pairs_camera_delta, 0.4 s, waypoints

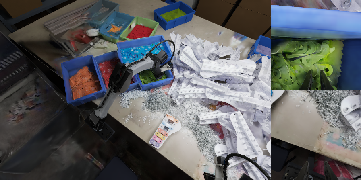R 329 385 559, 10 13 99, 96 24 -13, 29. L 184 -101 950, 37 35 86, 34 81 -48, 17. Camera 823, 0 -50 -87

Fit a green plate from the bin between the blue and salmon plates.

R: position x=+0 y=+0 z=+0 grip=-1 | L: position x=-3 y=+12 z=+18 rotation rx=-1.5 ry=-1.7 rz=+0.9 grip=-1
